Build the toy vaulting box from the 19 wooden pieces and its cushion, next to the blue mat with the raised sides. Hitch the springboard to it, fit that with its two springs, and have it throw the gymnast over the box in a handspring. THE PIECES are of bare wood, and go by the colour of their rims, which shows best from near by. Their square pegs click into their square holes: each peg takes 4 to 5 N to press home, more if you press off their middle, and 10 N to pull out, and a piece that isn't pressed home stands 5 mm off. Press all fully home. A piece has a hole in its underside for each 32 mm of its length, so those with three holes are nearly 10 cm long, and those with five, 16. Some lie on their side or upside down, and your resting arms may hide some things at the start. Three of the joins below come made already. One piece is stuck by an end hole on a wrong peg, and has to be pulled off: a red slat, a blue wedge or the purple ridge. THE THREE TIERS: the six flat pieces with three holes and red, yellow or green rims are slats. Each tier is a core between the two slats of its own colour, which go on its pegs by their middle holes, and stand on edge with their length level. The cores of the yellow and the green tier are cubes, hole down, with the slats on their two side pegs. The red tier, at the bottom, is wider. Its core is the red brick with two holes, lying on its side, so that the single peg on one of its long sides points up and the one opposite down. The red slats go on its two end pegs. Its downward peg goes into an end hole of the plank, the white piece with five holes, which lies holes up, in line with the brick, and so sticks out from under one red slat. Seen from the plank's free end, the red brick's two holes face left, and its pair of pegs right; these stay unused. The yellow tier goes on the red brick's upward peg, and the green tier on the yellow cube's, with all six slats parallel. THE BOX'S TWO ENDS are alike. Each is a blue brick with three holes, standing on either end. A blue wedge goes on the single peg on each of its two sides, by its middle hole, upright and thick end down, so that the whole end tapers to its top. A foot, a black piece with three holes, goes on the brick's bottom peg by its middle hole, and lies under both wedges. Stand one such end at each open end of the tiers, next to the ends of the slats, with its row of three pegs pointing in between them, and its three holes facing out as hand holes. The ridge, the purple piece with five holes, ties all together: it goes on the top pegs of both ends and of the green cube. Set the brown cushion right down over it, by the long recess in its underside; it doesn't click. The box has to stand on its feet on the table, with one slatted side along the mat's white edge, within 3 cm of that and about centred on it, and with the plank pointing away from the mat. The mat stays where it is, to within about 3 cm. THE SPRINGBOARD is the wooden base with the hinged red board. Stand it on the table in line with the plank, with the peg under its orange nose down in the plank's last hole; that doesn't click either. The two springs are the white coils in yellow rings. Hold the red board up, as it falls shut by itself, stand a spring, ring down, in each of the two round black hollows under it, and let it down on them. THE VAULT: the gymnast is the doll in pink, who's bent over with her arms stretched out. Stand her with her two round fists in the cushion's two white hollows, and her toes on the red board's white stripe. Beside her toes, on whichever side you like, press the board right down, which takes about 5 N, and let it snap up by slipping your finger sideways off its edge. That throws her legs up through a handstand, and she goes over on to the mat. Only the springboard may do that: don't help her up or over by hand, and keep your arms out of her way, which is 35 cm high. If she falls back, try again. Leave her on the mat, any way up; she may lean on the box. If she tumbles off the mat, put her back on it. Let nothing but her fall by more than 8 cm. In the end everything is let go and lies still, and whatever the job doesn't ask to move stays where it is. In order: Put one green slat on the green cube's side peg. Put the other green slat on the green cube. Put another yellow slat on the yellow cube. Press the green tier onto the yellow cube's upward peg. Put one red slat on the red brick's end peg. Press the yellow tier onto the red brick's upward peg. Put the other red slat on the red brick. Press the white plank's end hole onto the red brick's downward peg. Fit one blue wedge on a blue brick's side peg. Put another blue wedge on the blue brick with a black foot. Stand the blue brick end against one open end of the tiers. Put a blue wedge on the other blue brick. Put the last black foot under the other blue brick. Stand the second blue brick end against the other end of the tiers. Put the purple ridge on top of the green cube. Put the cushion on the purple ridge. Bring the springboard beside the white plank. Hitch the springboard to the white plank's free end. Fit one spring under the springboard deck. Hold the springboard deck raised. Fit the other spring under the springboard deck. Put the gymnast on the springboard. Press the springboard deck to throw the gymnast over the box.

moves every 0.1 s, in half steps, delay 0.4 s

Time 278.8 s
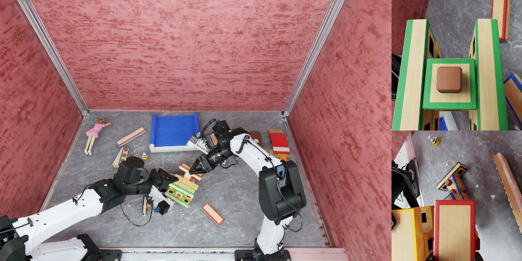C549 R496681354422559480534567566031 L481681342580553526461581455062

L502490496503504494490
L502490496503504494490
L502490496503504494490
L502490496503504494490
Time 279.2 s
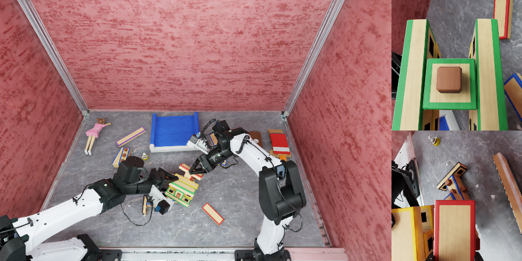C549 R496681354422559480534567566031 L481681342581553527462581456062

L502490496503504494490
L502490496503504494490
L502490496504504496490
L502488498
L502490498
L502490498
L502490498
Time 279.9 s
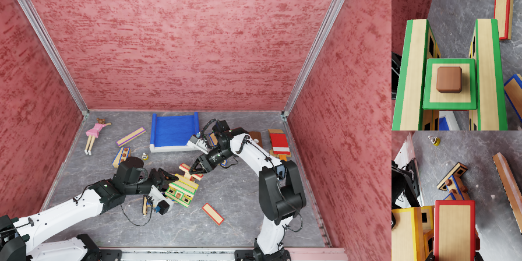C549 R496681354422559480534567566031 L481681342582552526462582457062

L502490498
L500490498
L500490498
L500492498
L500492498
L500492498
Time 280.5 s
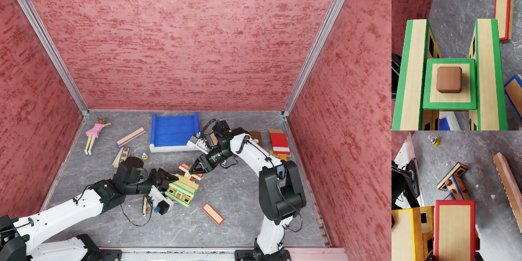C549 R496681354422559480534567566031 L481681342582551526462582457062

L500492498
L500494498
L500494498
L500494498
L502496504
L505500510
R500500498 L505504514
R500498496498498500490 L507510515
R495490488494498504490 L502516518500496504490
R490480479489496509490 L494520519499492508490
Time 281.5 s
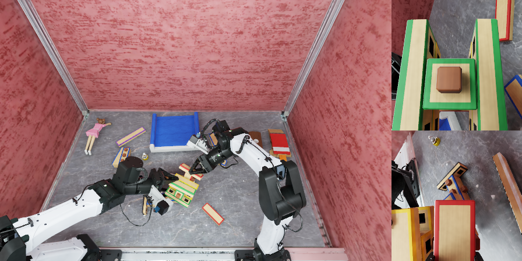C549 R496681354422559480534567566031 L481680342582550526463583458062

R492480477489496507490 L486518525501490508490
R494482474487496507490 L479518532501486510490
R495482470486496505490 L473518538503482510490
R497484468484496503490 L466518545503480512490
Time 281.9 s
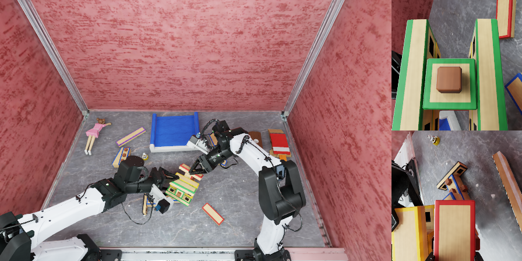C549 R496682354422559480534567566031 L481681344582551526463583458062

R499484466482496504490 L468518545505478514490
R499486466482496504490 L470520545505476514490
R501486464482498502490 L470520547505474516490
R503488462480498500490 L468520549505472516490
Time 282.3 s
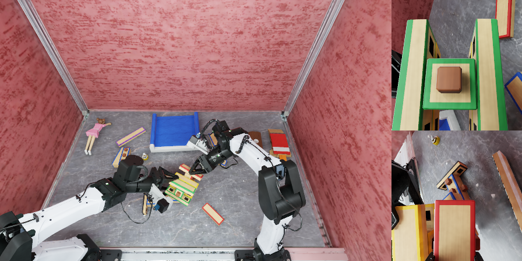C549 R496682354422560480534567566031 L480681344583550525463583458062

R501490460480496500490 L473508555509474511490
R501492460480496500490 L479494560513474509490
R500494458478496500490 L483480564514474505490
R500496456478496498490 L488468569518476502490
R498496456478496498490 L492462567520476500490
R498496456478494500490 L494456567522478498490
R498498458480494500490 L495456563522478496490
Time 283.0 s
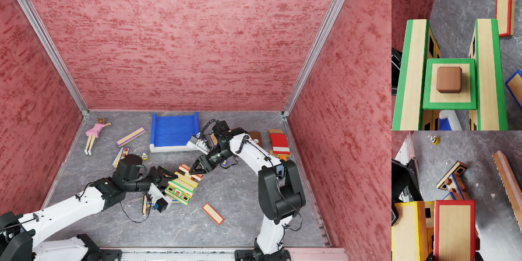C549 R496682354422559479534567566031 L480681344583550525463583459062

R496500458480494498490 L499450562524480494490
R498498458480494498490 L494462565512482499490
R501496460480496500490 L490476567501482506490
R499492462482496500490 L492480565495486506490
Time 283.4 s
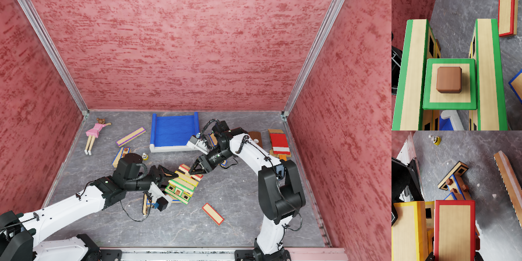C549 R496682354422559479534568565031 L480681345583550525463583459062

R497490464484496501490 L491486559493488509490
R495488464484496501490 L492490551491492509490
R495484466484496503490 L492494545491494509490
R491474465485494509490 L491510537493492511490
R485464465485494513490 L491526531495488514490
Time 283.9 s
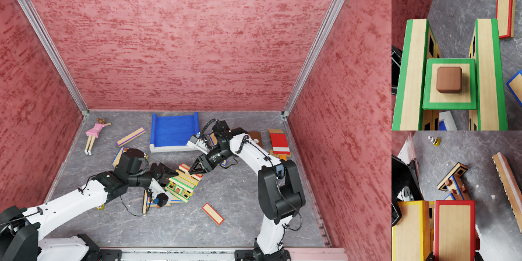C549 R496682355422559480534567566031 L481681347583553518460578452062

R480450454480492520490 L483538540501482514490
R475440446476492524490 L476544546503478512490
R473434440472492526490 L470548551505474512490
R473434442472492526490 L472546549505474512490
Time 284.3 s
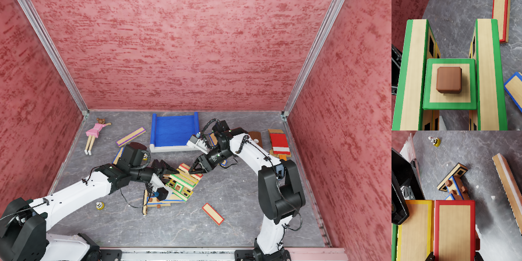C549 R496682355422559480533568566031 L481681348582556512458573447062

R473434442474492526490 L474540546510476523490
R473432442472492528490 L474534544513476535490
R473432442472492528490 L474532550507480534490
R473432442472492528490 L475532556501484532490
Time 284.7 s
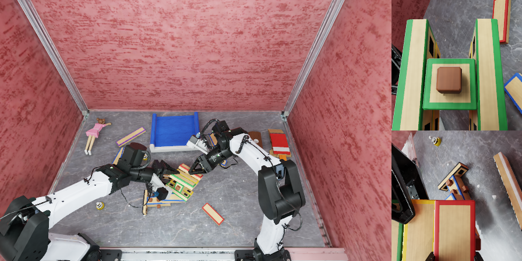C549 R496682354422559479534568565030 L481682348584554512460574447062

R473432442472492528490 L475534556498484526490
R471432442472490528490 L474536548500474522490
R469432438474490528490 L471538539502462520490
R469432438474488528490 L469540537504458520490
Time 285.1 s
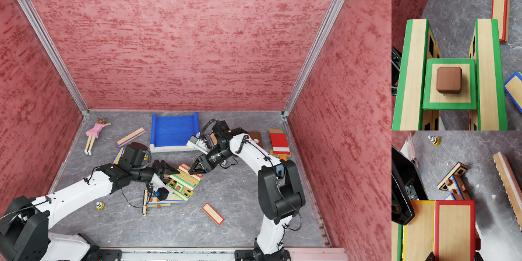C549 R496682355422559480534568565030 L481682349581557511456572447062

R469432438474488528490 L469540541506466520490
R471434440474490528490 L470542547508476519490
R471434444474492526490 L470542551508478519490
R471434444474492526490 L472542551508478519490
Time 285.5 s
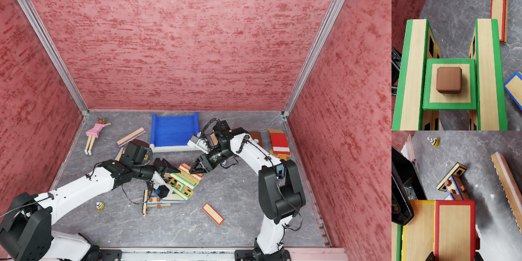C549 R496682354422559480534568565030 L482681349581557511457572445062

R471434444474492526490 L472540549508476521490
R471434444474492526490 L472540549508476521490
R471434444474492526490 L472540549508476521490
R471434444474492526490 L472540549508476521490
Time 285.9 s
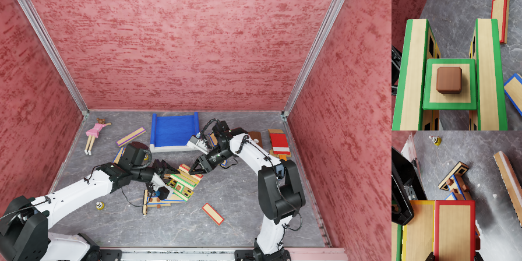C549 R496681354422558479534568565030 L481681348582557511457572445062

R471434444474492528490 L472540549508476521490
R471434444476492528490 L472540549508476521490
R476444454480492522490 L478534542508480517490
R481454462483494517490 L483528536505484514490
R485464469489494515490 L486520529505488512490
R488474479493496511490 L492514523505492508490
R493480485497496506527 L495508516504494506490
R495488492500498504527 L497504510502496502490
R500492498502498502524 L501500506502500500490
R507502511508500497500 L504496498500504498490
R509502511508500495500 L504496496
R507502511508500495500 L504498496
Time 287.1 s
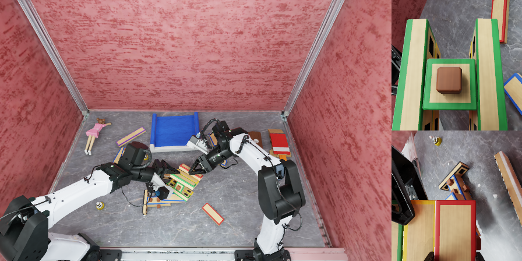C549 R495681353421557477532570564056 L481681349581557512458572445062

R513498513508500495500 L496494498496500500490
R519492514508500495500 L488492499494496501490
R532484517508500495500 L470486501488490503490
R542478519508500495500 L454480500484486503490
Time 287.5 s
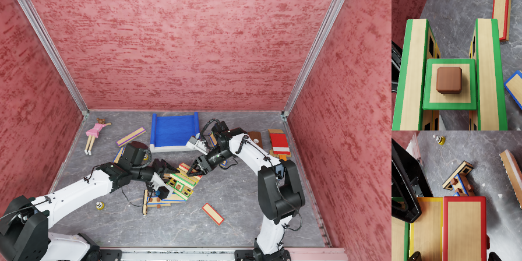C549 R495681353421557477532570564056 L481681349581557512458573446062

R556472515505500494500 L435470495478478504490
R563470511503498492500 L425462492472474504490
R559486481498494476500 L421460487468470505490
R552506453493490462500 L418462483466470505490
R540530426492488449500 L432470476466474505490
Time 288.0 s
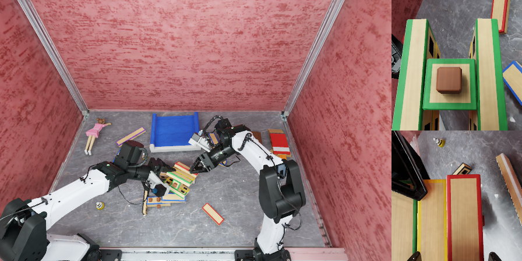C549 R499677356421557479533569565056 L475681351579559517461570440062

R531540417493486442500 L443478471468480503490
R529544413499488440500 L463484471472486500490
R533546419503494438500 L476488472476492500490
R540550428509500437500 L490488475482496498490
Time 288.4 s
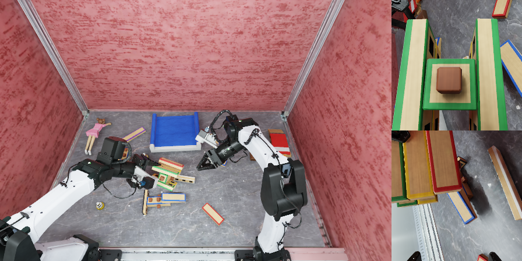C549 R505676354427564476538567563056 L461675353574563524471563428062

R543552440513502437500 L498486480488500497490
R546552452521506438500 L500484482492500497490
R549550462525508440500 L503484486492502497490
R554548469531510441500 L503484486494502497490
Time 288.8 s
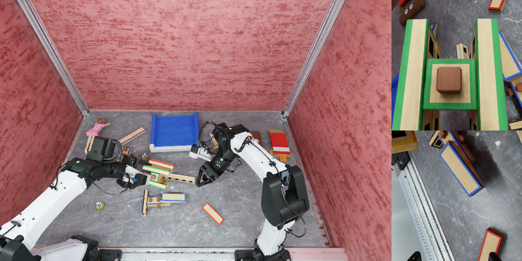C549 R505683339447579469549558565056 L456675351571566524475555421062

R554544477535512445500 L503484488494502497490
R555544487540514448500 L503486488494502497490
R554540497540514454500 L503486488494502497490
R547532508539514463500 L503484488494502495490
